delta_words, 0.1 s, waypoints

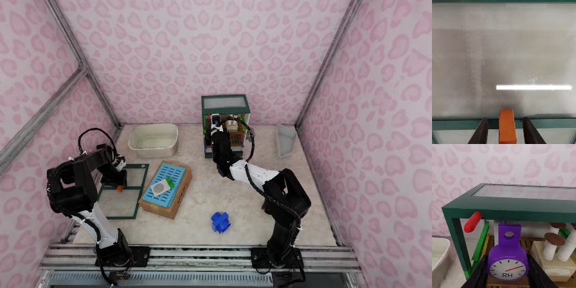R 0 606 618, -10 5 99, 99 -5 10, 41. L -468 860 456, 1 100 3, 100 -1 1, 39. Camera 880, 0 77 64, 100 0 0

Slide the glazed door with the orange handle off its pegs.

R left 4 down 1 tipaway 0 close 41 L right 1 down 1 near 1 tipaway 0 open 1
